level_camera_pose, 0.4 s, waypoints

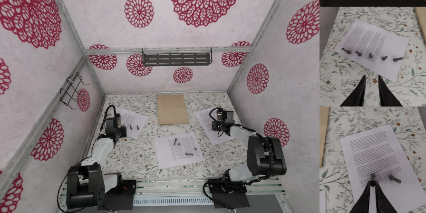R 386 817 498, 3 80 60, 100 0 -6, 12. L -267 780 442, -4 76 65, 100 -1 7, 28. Camera 880, -1 77 63, 100 1 0
R596704375503580560600500494012 L433695360496576565600499507028

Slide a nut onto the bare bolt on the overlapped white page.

R597708376504570572600501494000
